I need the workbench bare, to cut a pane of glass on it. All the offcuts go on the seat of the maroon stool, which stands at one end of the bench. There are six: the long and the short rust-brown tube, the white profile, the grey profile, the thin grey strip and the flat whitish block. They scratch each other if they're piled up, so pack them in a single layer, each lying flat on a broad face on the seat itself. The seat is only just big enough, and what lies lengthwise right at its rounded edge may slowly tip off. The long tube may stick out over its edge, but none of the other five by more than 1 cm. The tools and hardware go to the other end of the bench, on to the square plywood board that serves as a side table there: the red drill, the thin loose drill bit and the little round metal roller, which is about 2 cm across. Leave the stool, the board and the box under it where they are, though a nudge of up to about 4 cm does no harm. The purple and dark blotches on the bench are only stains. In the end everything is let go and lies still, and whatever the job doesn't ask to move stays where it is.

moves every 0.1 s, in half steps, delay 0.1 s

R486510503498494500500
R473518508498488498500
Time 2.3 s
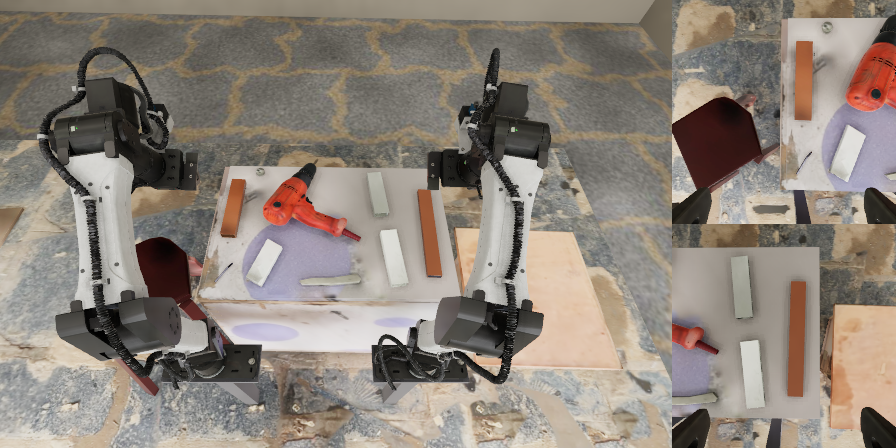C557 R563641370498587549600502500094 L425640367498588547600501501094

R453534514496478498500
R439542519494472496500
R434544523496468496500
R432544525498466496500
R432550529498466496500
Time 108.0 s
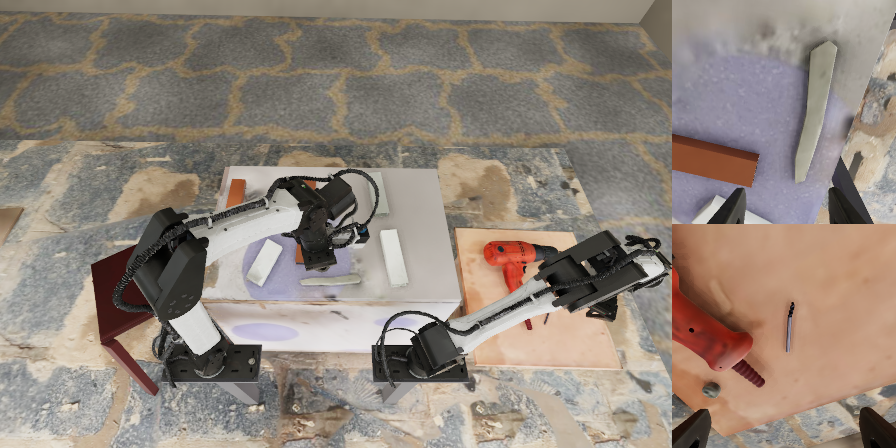C557 R660729338493600503585507447093 L498693350512599506520504402051

R500506500 L520530472490516501500
R500504500 L520528472490516501500
L520530472490516501500
L516528475490514503500
L512526477490510503500
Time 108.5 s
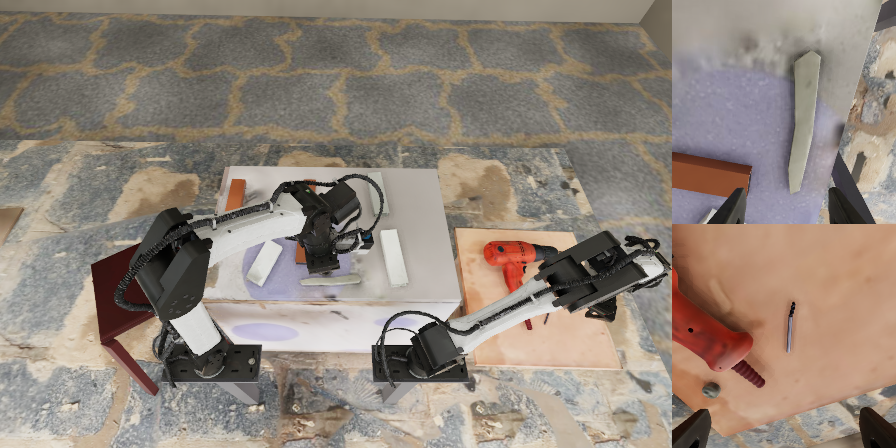C557 R659730338493600503585508447093 L500694349513599505515503401051

L509524481492508503500
L507522481492506503500
L505522482492506503500
L505520482490506503500
L503518484492506503500
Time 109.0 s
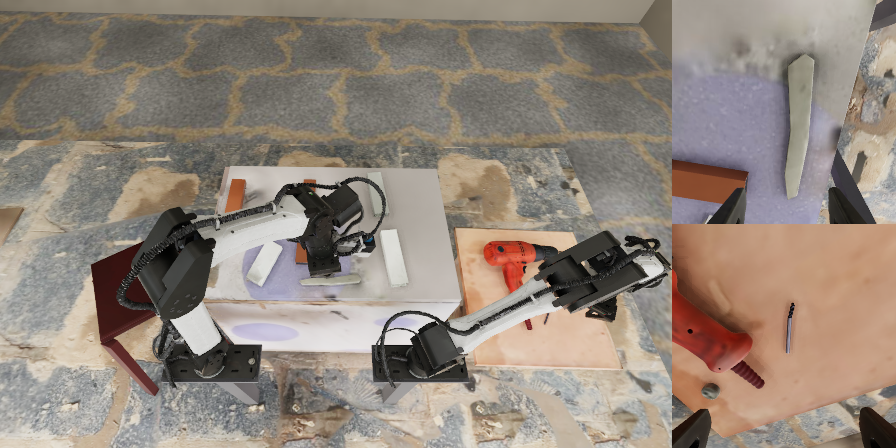C557 R660730338493600503585507447093 L501696347513599504513502401051

L503512490494504500500
L502504494
hold
hold
hold
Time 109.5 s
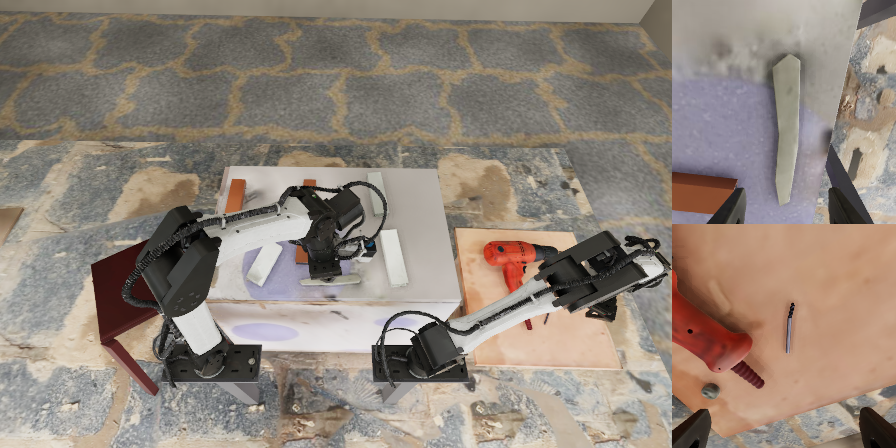C557 R660730338493600503585507447093 L502697346512599501511499401051

hold
L498514500
L498530498
L498544498
L502548500
L508532503
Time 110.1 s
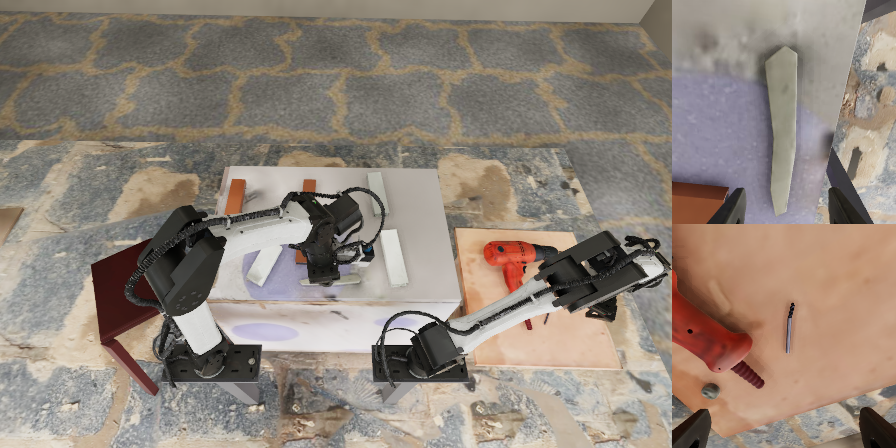C557 R660730338493600503585507447093 L501702345511599499511498401051

L510526505
L511522507
L508524505
L504518504
L506516504
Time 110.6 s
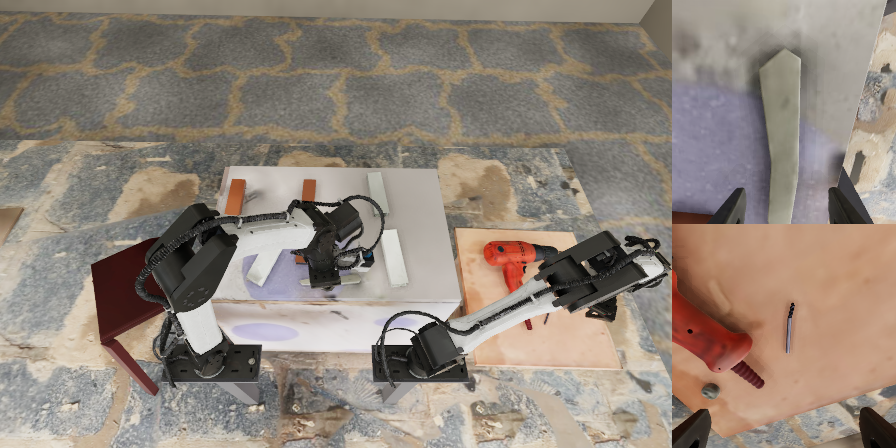C557 R660730338493600503585507447093 L501708345512599500510499401051

L506514504
L506518504
L504512502
L504512504
L504512504
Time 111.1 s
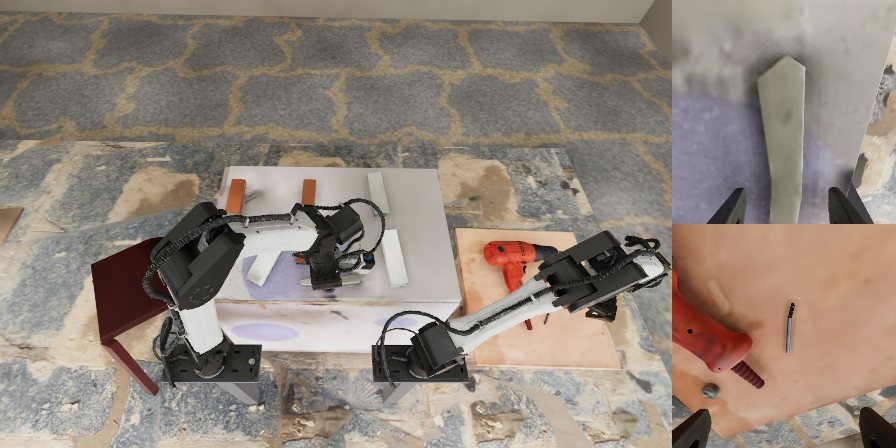C557 R660730338493600503585507447093 L502711345512599500510499400051

L502510502
L500506500
hold
hold
hold
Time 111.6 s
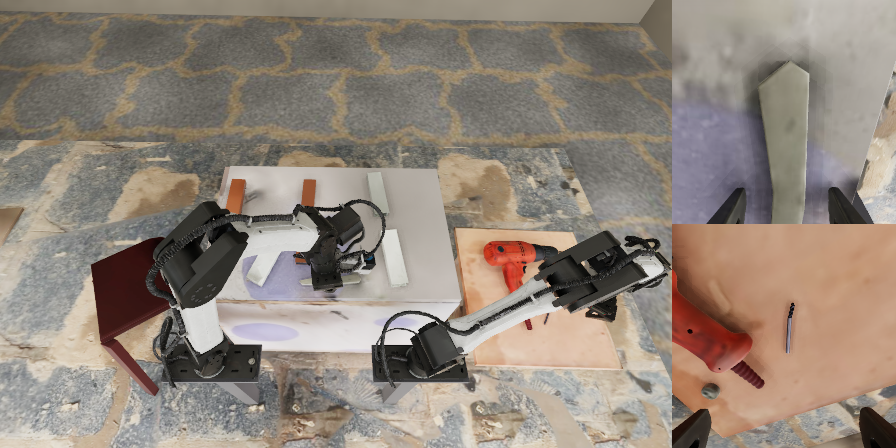C557 R660730338493600503585507447093 L503712346513599501510499400051

hold
L500502500500498502460
L500502500500498502460
L498502500500498502470
L498500500500498502479
L498500500500498502479
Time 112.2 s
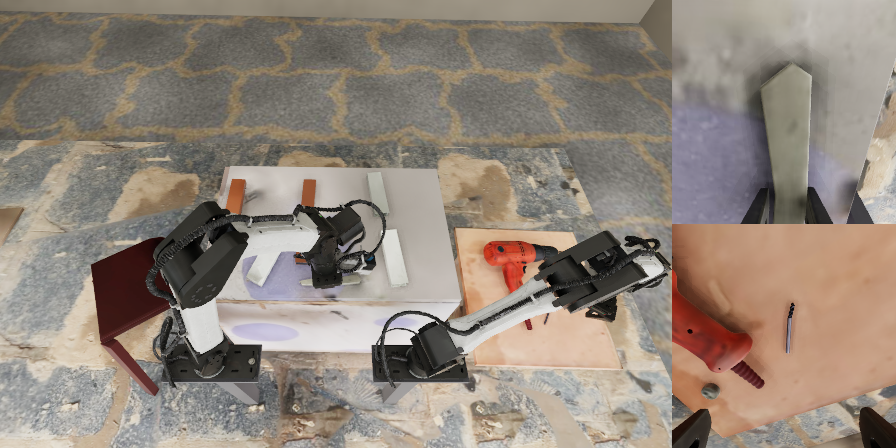C557 R660730338493600503585507447093 L503712346513599501510499400022

L498500500500498502479
hold
hold
hold
hold
L502484504504500498490
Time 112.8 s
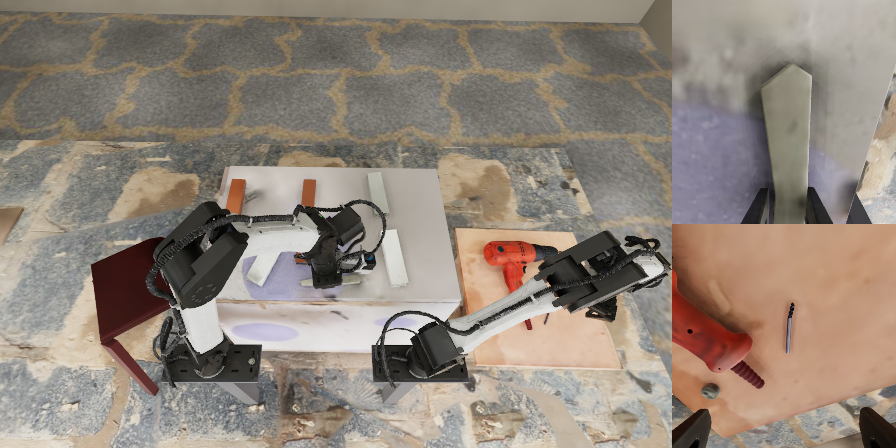C557 R660730338493600503585507447093 L503712346513599501511499401022

L504470506506500496490
L507450508506500494490
L507432508507502491490
L507420510506502494490
L507414510506502494490
L500418506504500496490
L492424501502500500490
L482428503500498502490
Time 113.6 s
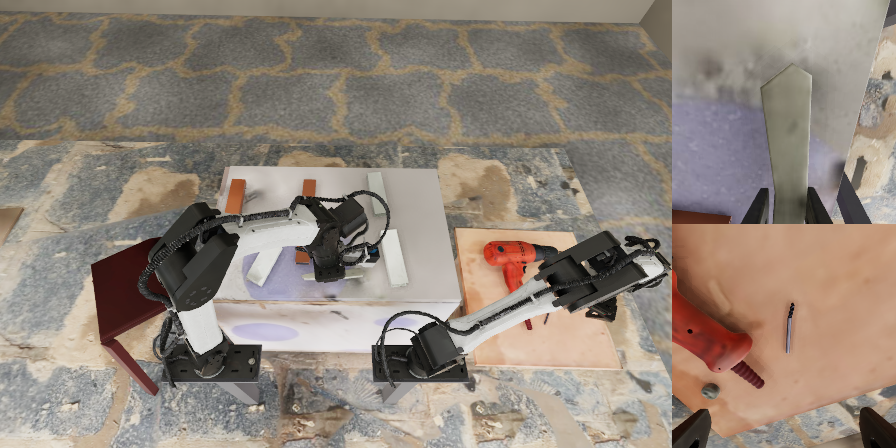C557 R660730338493600503585507447093 L504705346513599501511500401022

L477428512500494502490
L458436531500486500490
L440446549502478500490
L424454562502470500490
L424458562502470500490
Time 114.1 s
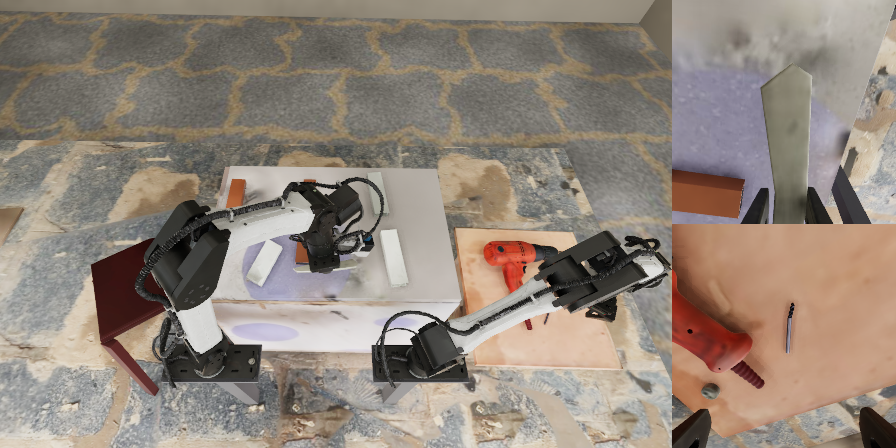C557 R660730338493600503585507447093 L499699350510600499519497402022

L428458562504472498490
L428458562506472498490
L426462560506472498490
L426462558506472500490
L424464556506472500490
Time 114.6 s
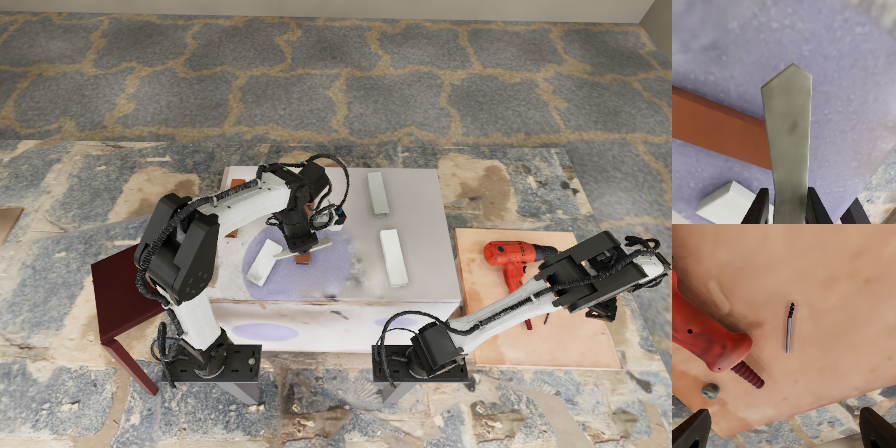C557 R660730338493600503585507447093 L485698362508600500541496409022

L422466554506470502490
L416470551504470502490
L413474547502468502490
L413476541502468504490
L411480537502466504490
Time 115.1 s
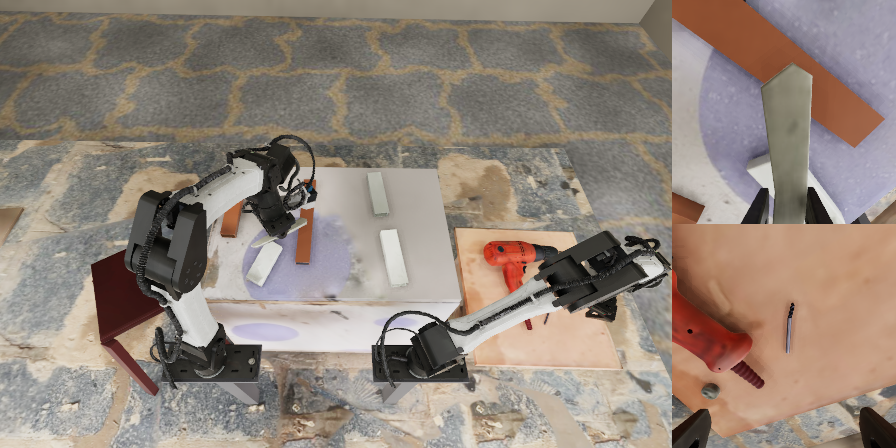C557 R660730338493600503585507447093 L470696372509600503559497420022

L408482529500466504490
L406482527500464504490
L403480521500464504490
L405480517502464504490
L403480513502464504490
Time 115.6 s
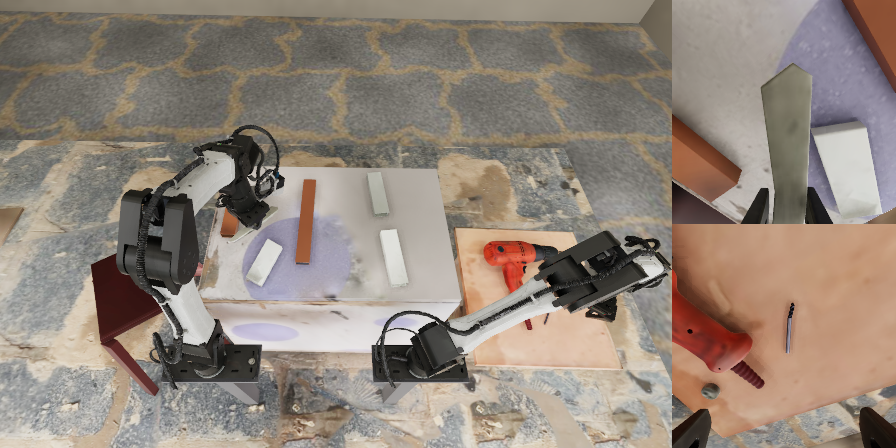C557 R660730338493600503585507447093 L453696377507600504577497436022

L402480509502462504490
L402480505502462504490
L402480503502462504490
L402482501502464504490
L402484499502464504490
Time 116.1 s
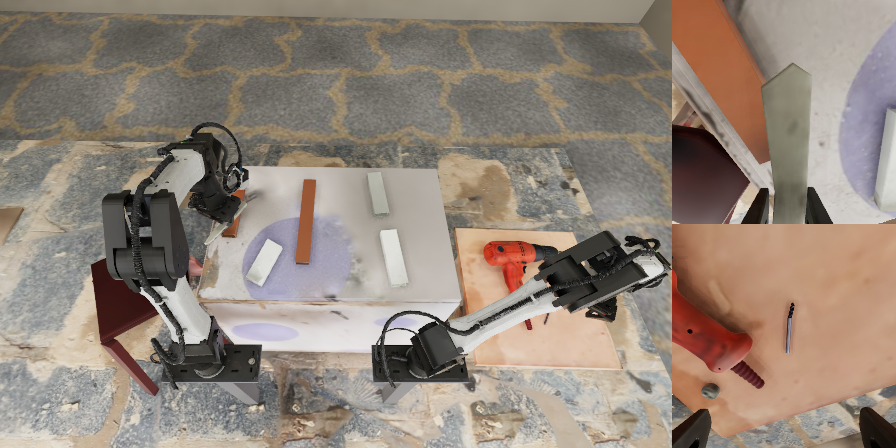C557 R660730338493600503585507447093 L435696378505600505590498457022

L404494499502464504490
L404502499504466504490
L406510499504466506490
L406514499506466506490
L408526499506468506490
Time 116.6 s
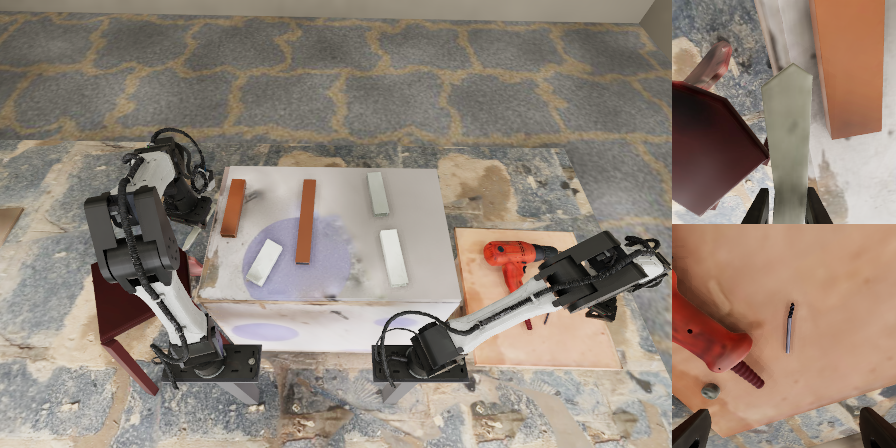C557 R660730338493600503585507447093 L418698376503600505598498479022

L411536495506468506490
L413542491506470506490
L413544491506470506490
L411542491506470506490
L411542493508470505490
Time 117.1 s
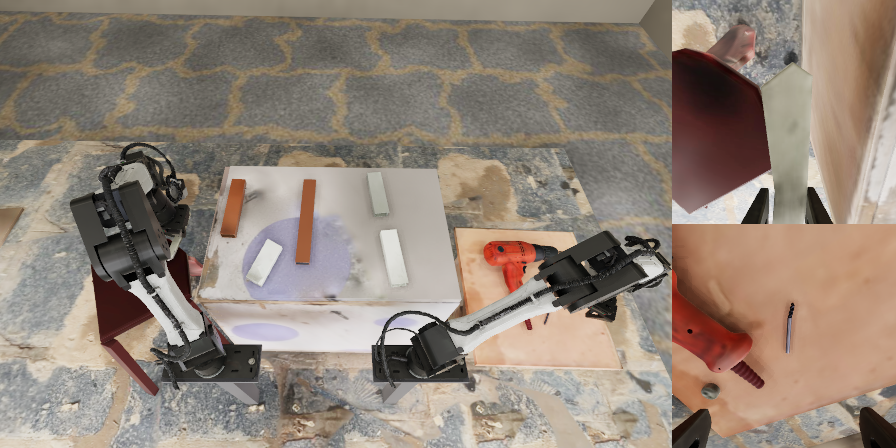C557 R660730338493600503585507447093 L403707374502600506600498499022

L413544491508470505490
L413544489508470505490
L413544489506472506490
L413542489506472506490
L413542489506472506490
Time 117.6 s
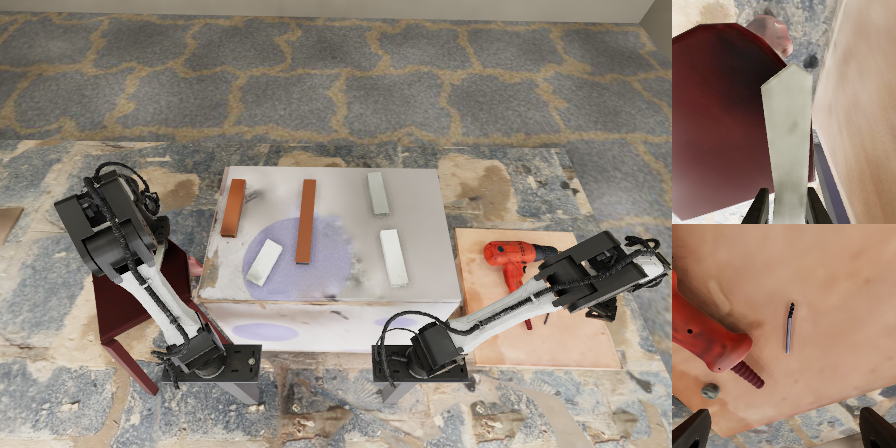C557 R660730338493600503585507447093 L388717371500600507598499518022

L415534490509472507490
L430518497509478507490
L434510501511482509490
L438506505509484509490
L438506505509484507490
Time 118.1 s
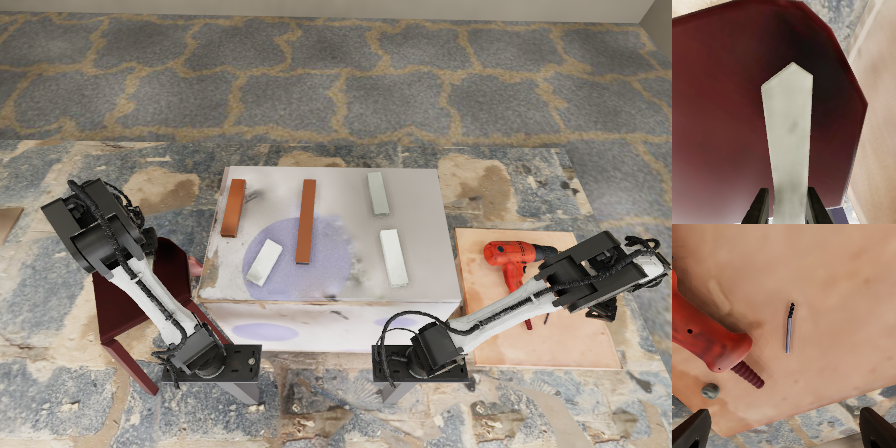C557 R660730338493600503585507447093 L378726367499600507595498532022

L442504504509484507490
L448496506509488507490
L452492508509490507490
L455492509509492507490
L454494507509492507490
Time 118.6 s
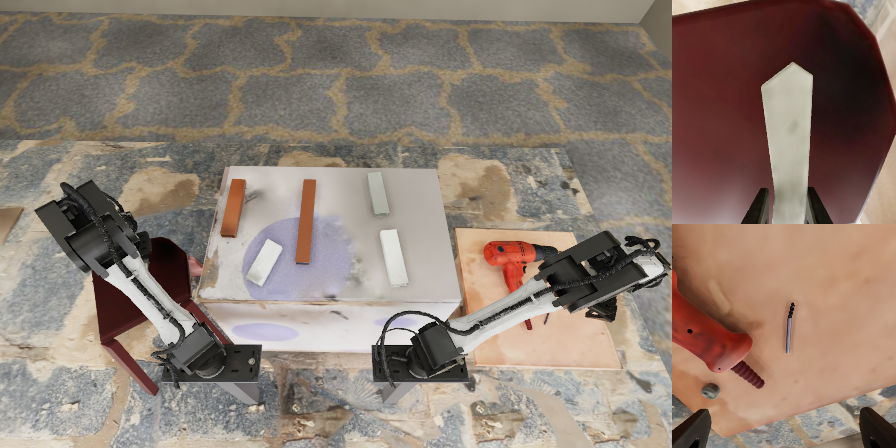C557 R660730338493600503585507447093 L373729366499600507592498538022

L456494505509490507490
L456494505509490507490
L458492507509492507490
L463488509506494506490
L467486511506496506490
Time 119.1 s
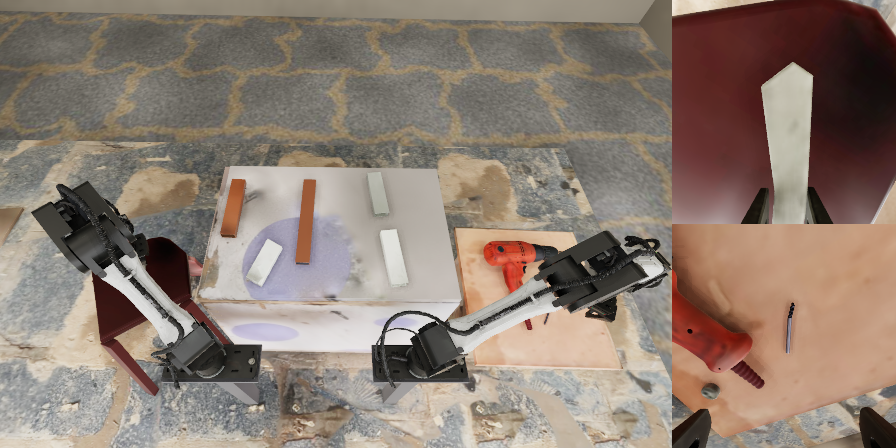C557 R660730338493600503585507447093 L371731365498600508591499541022

L469484510506496506490
L472484506506496506490
L472486504506496506490
L476488504504496504490
L484490505504498504490
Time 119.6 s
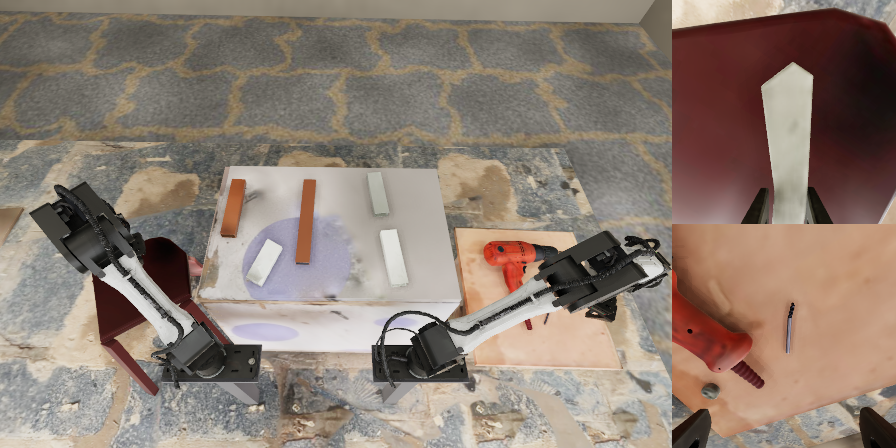C557 R660730338493600503585507447093 L368731366496600509590499543022

L492492507
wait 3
L498512506
L495526510
L495538510
L497544508
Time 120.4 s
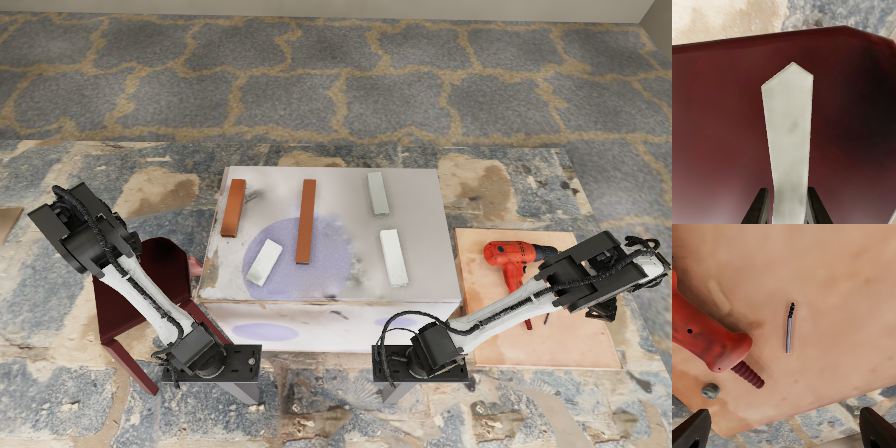C557 R660730338493600503585507447093 L366731367495599510590500544022

L499538508
L499524508
L499520508
L498522506
L500526504
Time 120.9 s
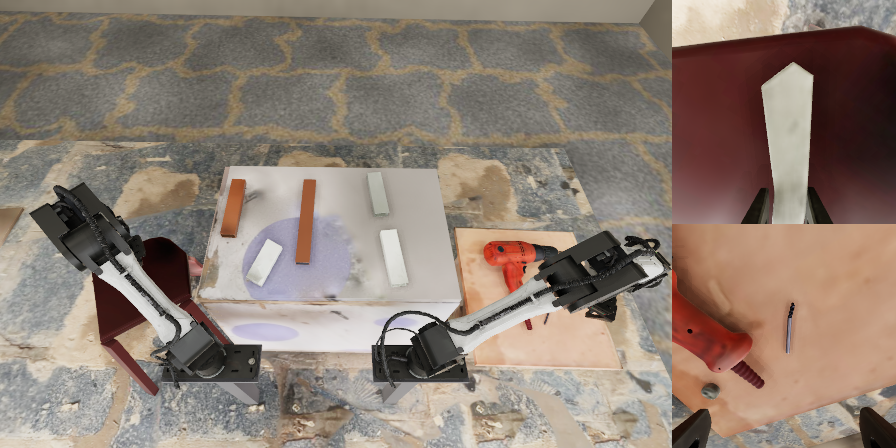C557 R660730338493600503585507447093 L365736367495599511590500544022

L502522504
L502520504
L500520506
L500518504
L502516504
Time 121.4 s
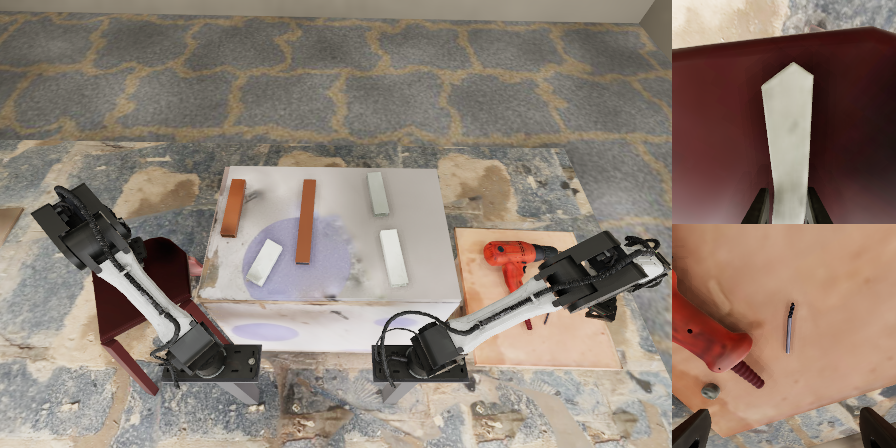C557 R660730338493600503585507447093 L365739368495599511590500544022

L502510504
L502508504
L502506502500500500518
L504506502500500498518
L504506502500500498515
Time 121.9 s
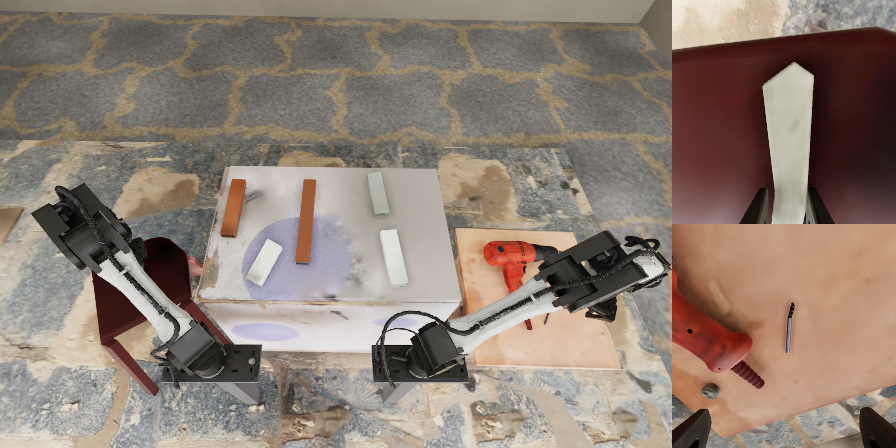C557 R660730338493600503585507447093 L365740368494599511590500544031

L504506502
L506504500
L504502500
hold
hold
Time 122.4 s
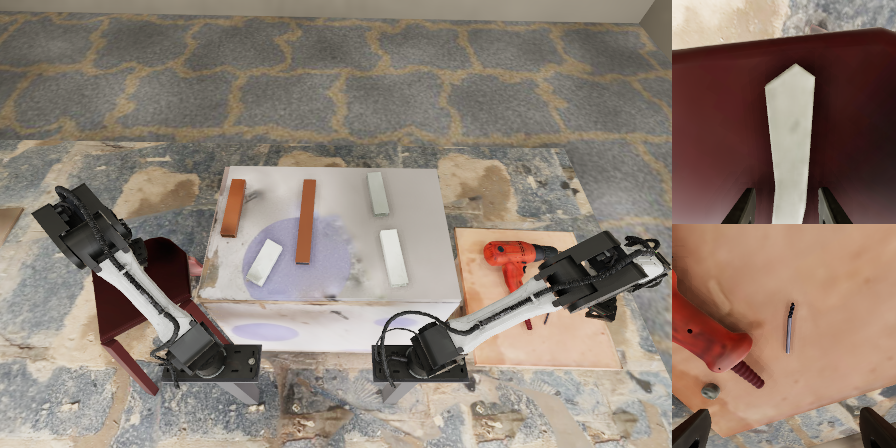C557 R660730338493600503585507447093 L365740368495599511590500544039

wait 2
L500488502500500502500
L496478504502500502500
L492458507504500504500
L489436511506500506500
L493422509504500506500
L498410504
L506408500500500502500
L516416497496502498500
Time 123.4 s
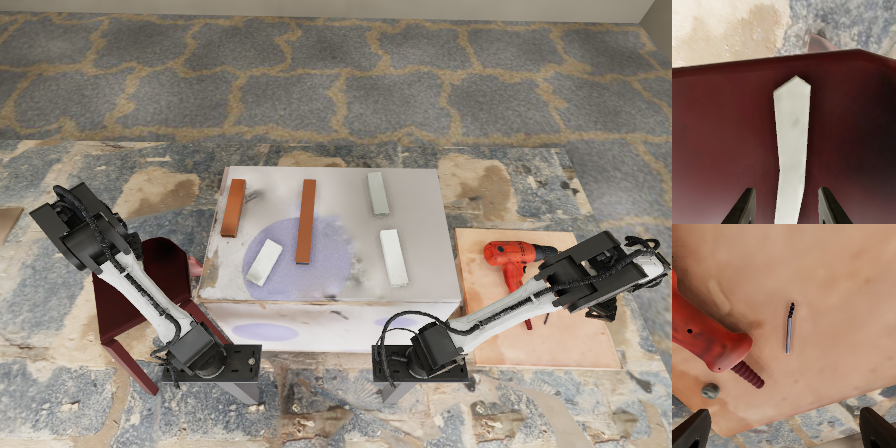C557 R660730338493600503585507447093 L363734369493599513590501544039

L534420501494504496500
L553422506492508497500
L569420515492512499500
L574418520494514500500
L572418521494512502531
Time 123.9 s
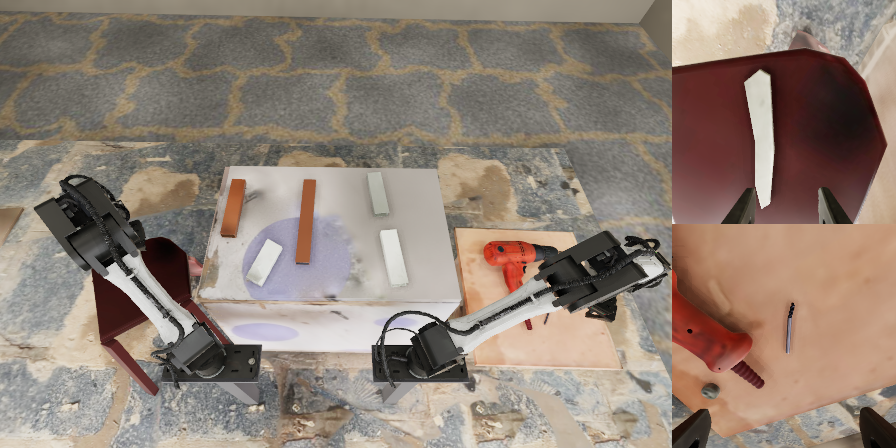C557 R660730338493600503585507447093 L371723373496599511592499540039

L570420519492510503531
L567420517492510503517
L565420515492510505500
L565422511490510505500
L565422509490510505500
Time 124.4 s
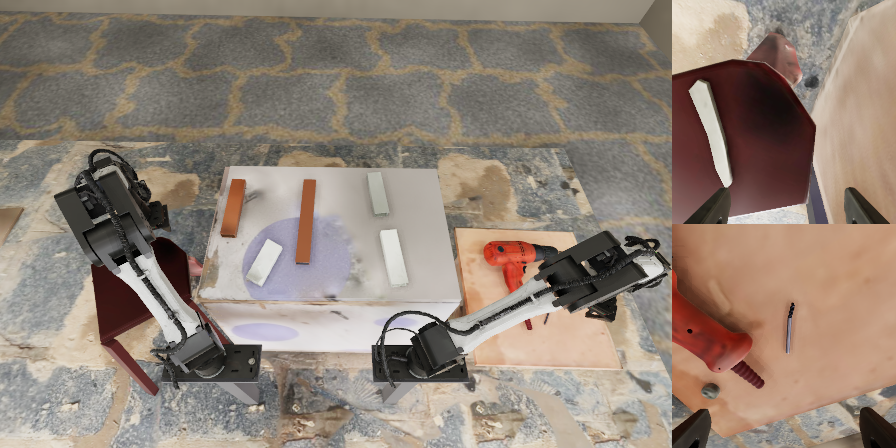C557 R660730338493600503585507447093 L385713381499600510595498530070

L563422507490510505500
L562424503490510505500
L562426503490510507500
L565426505490510507500
L569432507490512507500
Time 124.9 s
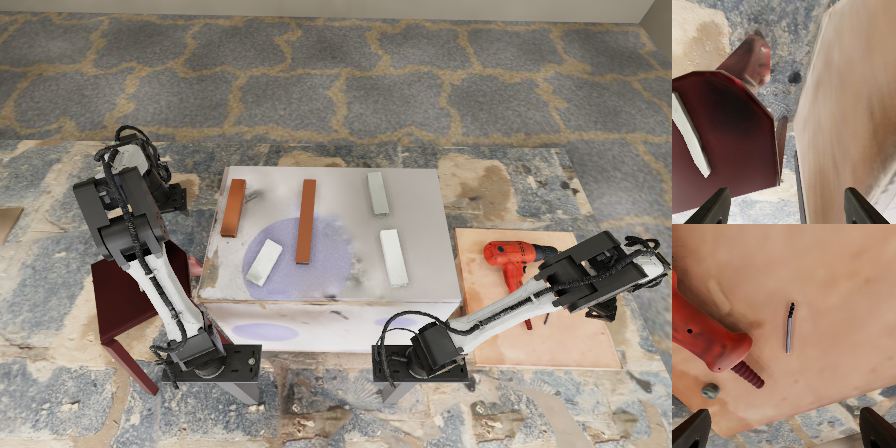C557 R660730338493600503585507447093 L399704388501600507598498521070

L571436509490512507500
L573452506488512507500
L573466506488512505500
L573486506486512505500
L567500505484512505500
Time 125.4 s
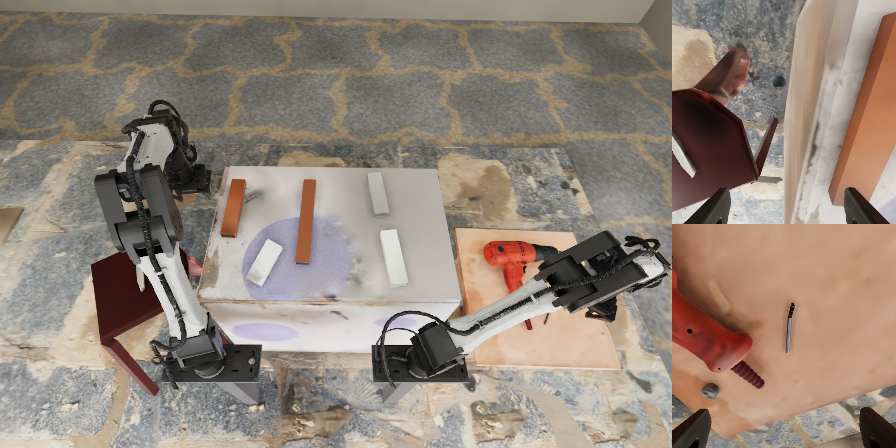C557 R660730338493600503585507447093 L415694396501600508599498511070

L544506497484508505500
L534504493484506505500
L526500494486504505500
L526500496488504507500
L528502494488506507500
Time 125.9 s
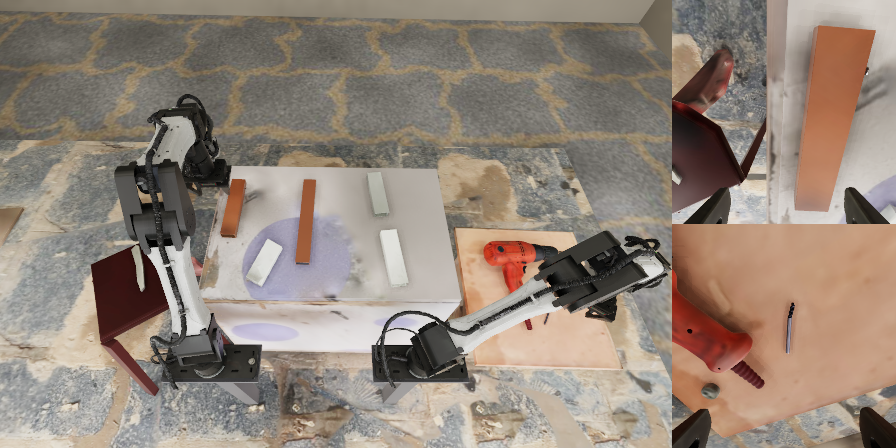C557 R660730338493600503585507447093 L426695401503600504600497505070

L519502489488504507500
L511500487490504507500
L507500487490502507500
L507500489490504507500
L511500491490504507500
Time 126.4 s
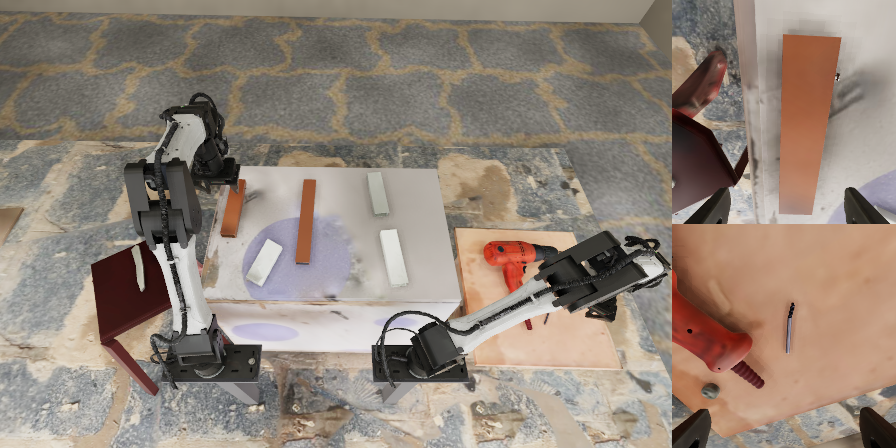C557 R660730338493600503585507447093 L431695402503600503600497502070

L511500489490504507500
L509500487490504507500
L503500486490502507500
L497500482490502507500
L495500482492502507500
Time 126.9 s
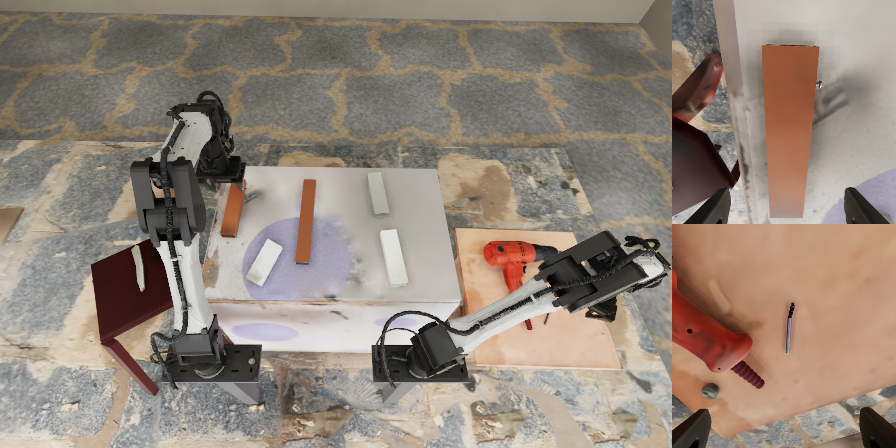C557 R660730338493600503585507447093 L433695404503600502600497500070

L495500482492502507500
L495500482492502507500
L495500484492502507500
L495500486494500504500
L495500492
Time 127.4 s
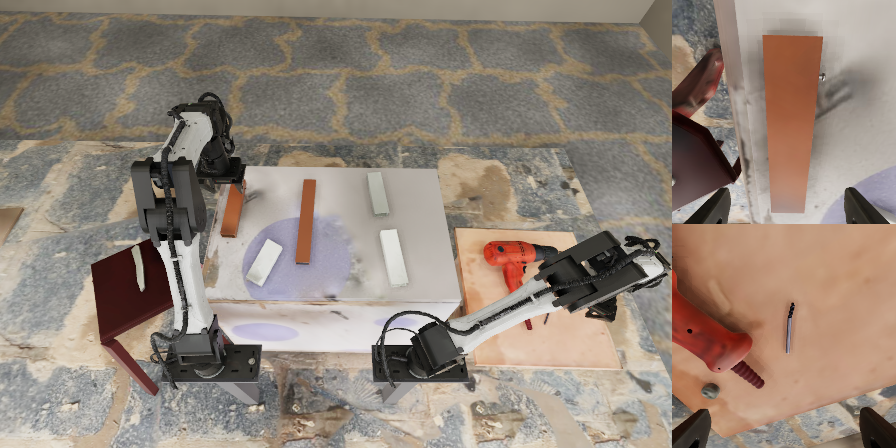C557 R660730338493600503585507447093 L433695402501600500600499500070

L496500496
hold
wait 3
L502510496
L505522492
L507536489
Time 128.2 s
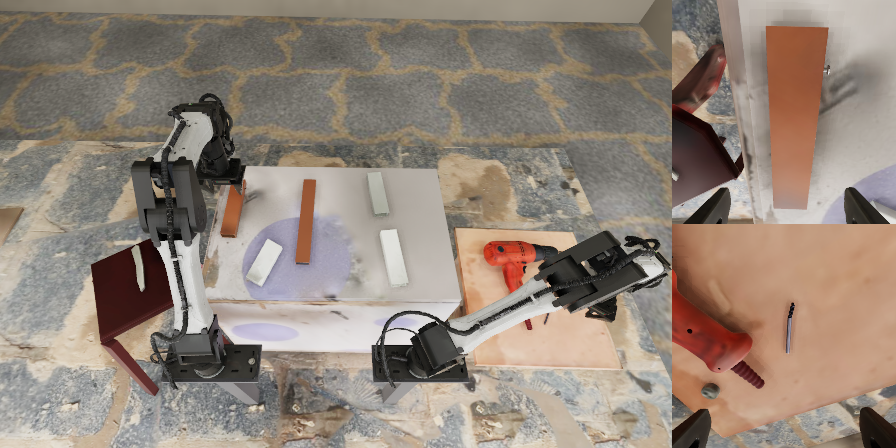C557 R660730338493600503585507447093 L433696401500600498600500500070

L508540495
L509536509510500501500
L507532515512500501500
L506522520514500501500
L504520520512500501500
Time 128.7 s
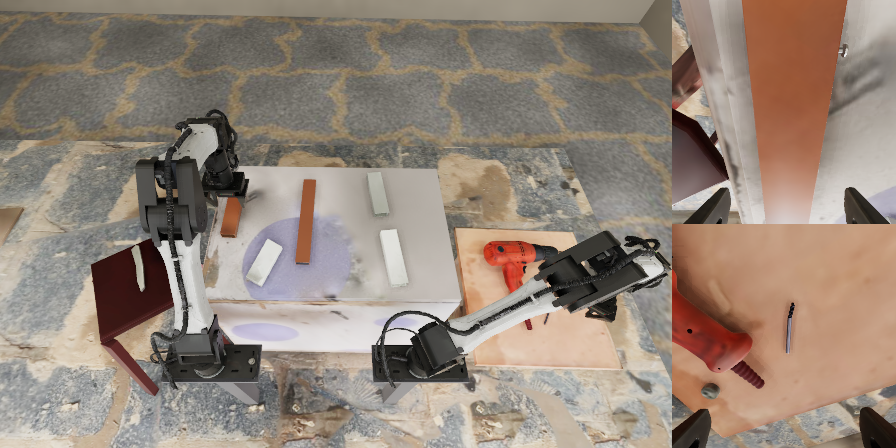C557 R660730338493600503585507447093 L434705397500600493600500500070

L501518518512500499500
L501520514510500499500
L503516512508500499500
L503516514508500499500
L501518514508500499500
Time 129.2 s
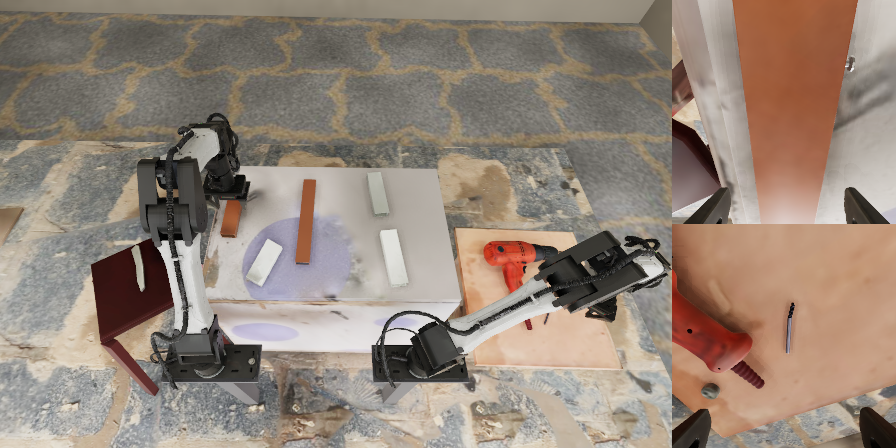C557 R660730338493600503585507447093 L434707398500600496600500500070

L503520512506500500500
L503522510
L503524510
L503524508
L502522506
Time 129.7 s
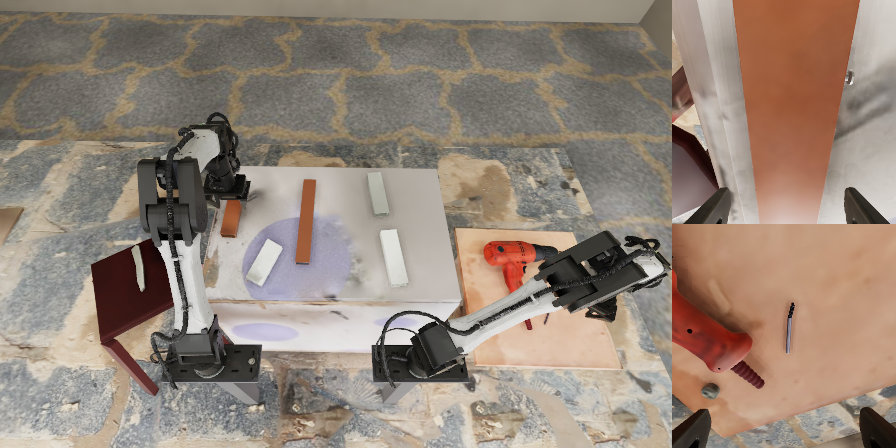C557 R660730338493600503585507447093 L434708399500600498600500500070

L502518506
L502516506
L502516506
L502516506
L502516504
L502510502
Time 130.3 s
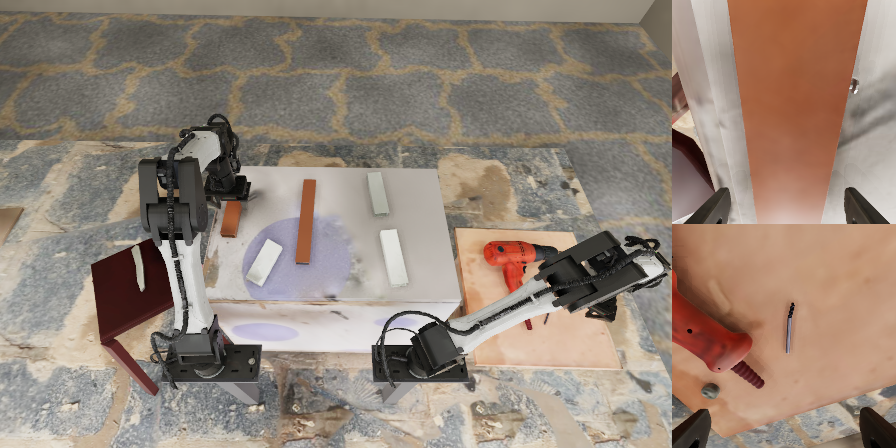C557 R660730338493600503585507447093 L434710400500600498600500500070

L502504502
hold
hold
hold
hold
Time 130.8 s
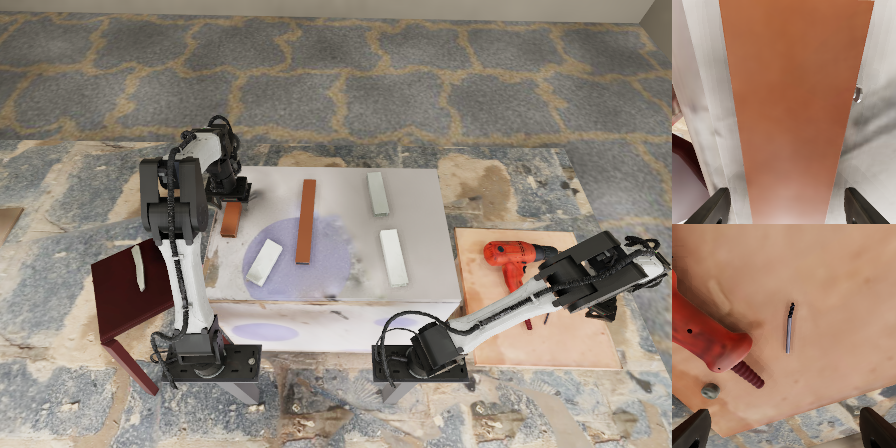C557 R660730338493600503585507447093 L434711400500600499600500500070

hold
L500498500500500500460
L500498500500500500460
L500498500500500500460
L500498500500500500464
L500498500500500500464
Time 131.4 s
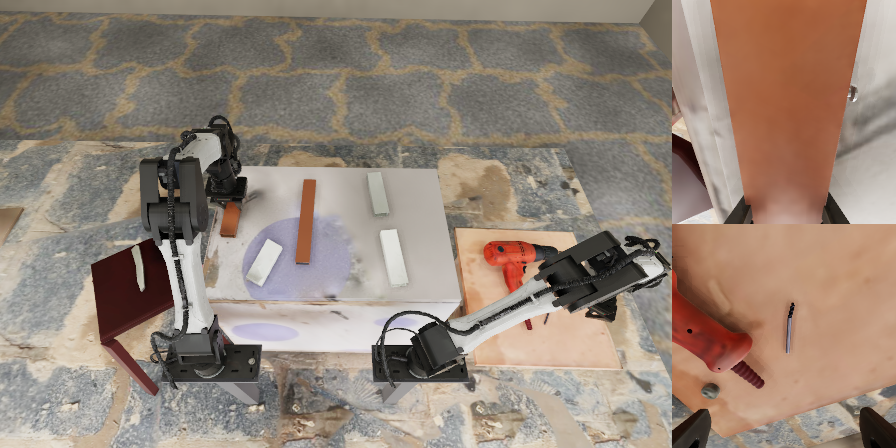C557 R660730338493600503585507447093 L434711400500600499600500500037

L500498500500500500464
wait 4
L500482502502500500490
L500466504506500500490
L500446504506500500490
L498428506508500499490
L494414500506500500490
L490408497506498500490
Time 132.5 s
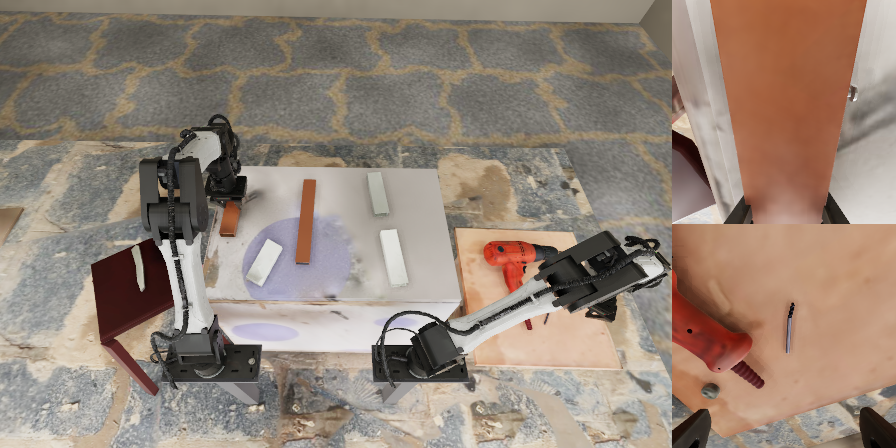C557 R660730338493600503585507447093 L434709400500600498600500500037

L468418478502492500490
L447430460500488500490
L426446449500484500490
L413460442502480500490
L415472438500482500490
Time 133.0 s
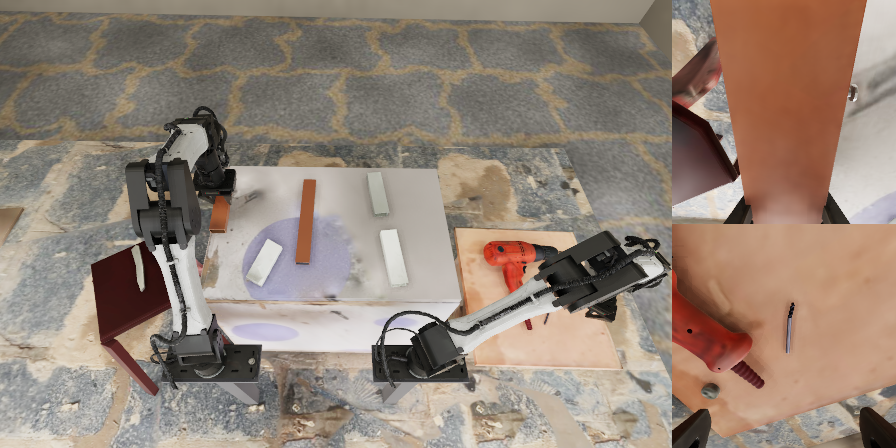C557 R660730338493600503585507447093 L427702396500600498600500507037

L419476442502486500490
L422478452506488502490
L420478454508488501490
L421488462510488503490
L423500468512490503490
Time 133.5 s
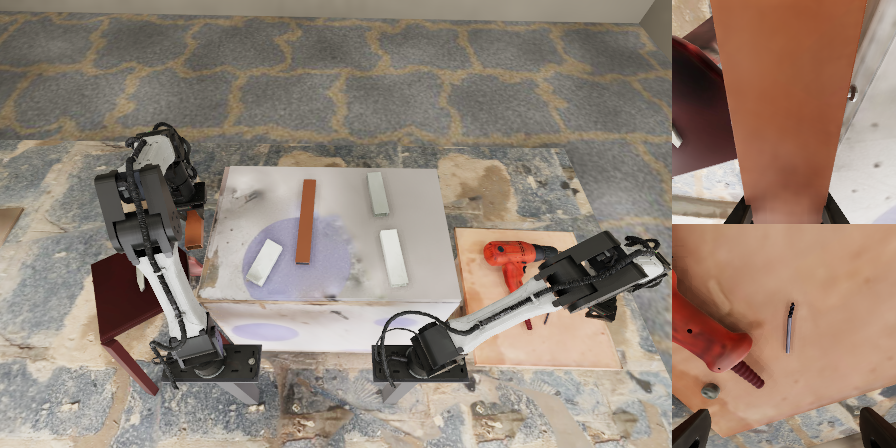C557 R660730338493600503585507447093 L412702384502600493598500522037

L432516471512492503490
L436524475512494505490
L436526481512494505490
L435526485515494507490
L433530487515494507490
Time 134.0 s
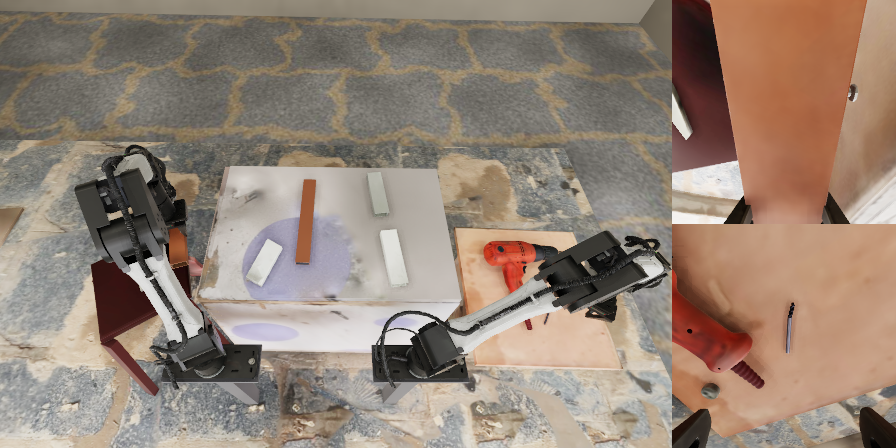C557 R660730338493600503585507447093 L401710375503600493595499531037

L432536481512494505490
L430542481510494505490
L432546481508494505490
L449538488506498504490
L459536487504500504490
